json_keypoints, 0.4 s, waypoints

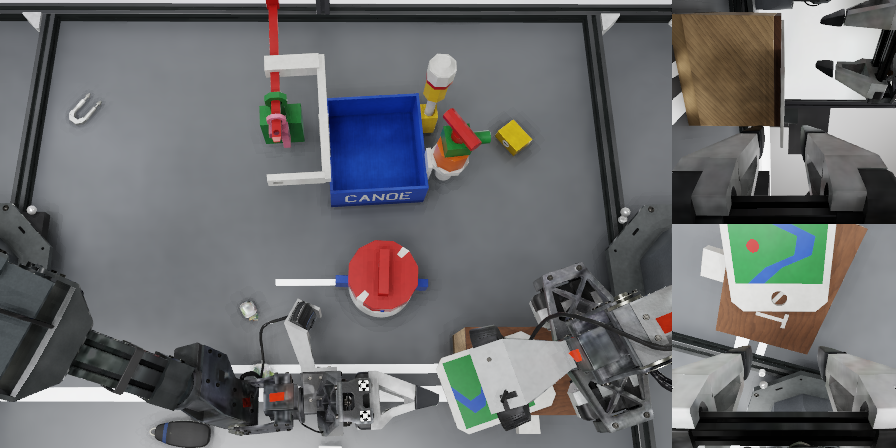R -102 -257 148, 1 -10 -100, 95 31 -2, 51. L -148 -111 92, 4 -100 -1, 1 -1 100, 27. Camera -158 -16 821, 29 1 -96, 0 -100 -1
{"right": {"points": [-104.0, -245.1, 267.0, -136.3, -268.0, 148.2, -68.4, -245.8, 147.0]}, "left": {"points": [-153.3, 8.7, 92.7, -147.9, -111.3, 115.6, -148.2, -111.1, 68.3]}}

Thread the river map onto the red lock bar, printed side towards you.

{"right": {"points": [-103.9, -245.2, 266.9, -136.7, -268.2, 148.2, -67.9, -245.7, 146.9]}, "left": {"points": [-150.6, -20.8, 92.2, -144.6, -140.8, 115.2, -144.8, -140.6, 67.7]}}
